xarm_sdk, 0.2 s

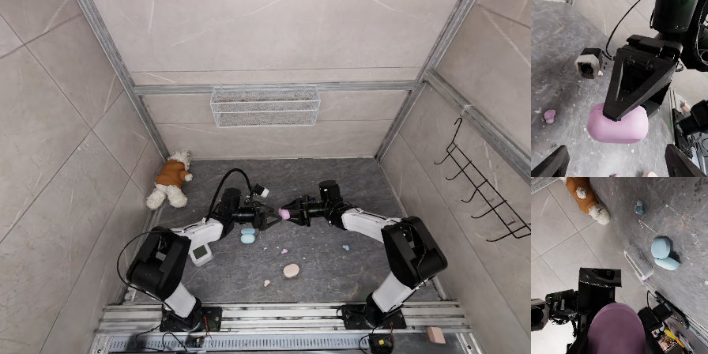R 325 -27 148, 8 95 -30, -54 -21 -82, 41. L 313 18 155, 14 -95 -28, -77 -28 57, 81. Camera -92 46 875, 63 0 -77, -1 -100 -1
right.set_servo_cartesian([324.6, -27.3, 148.3, -110.0, 29.6, -15.0])
right.set_gripper_position(373)
left.set_servo_cartesian([313.2, 17.6, 155.2, 116.2, -50.4, -12.4])
left.set_gripper_position(735)

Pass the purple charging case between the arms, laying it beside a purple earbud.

right.set_servo_cartesian([325.2, -27.8, 150.3, -110.3, 29.4, -15.4])
right.set_gripper_position(277)
left.set_servo_cartesian([314.2, 17.2, 158.3, 116.3, -50.6, -12.4])
left.set_gripper_position(745)
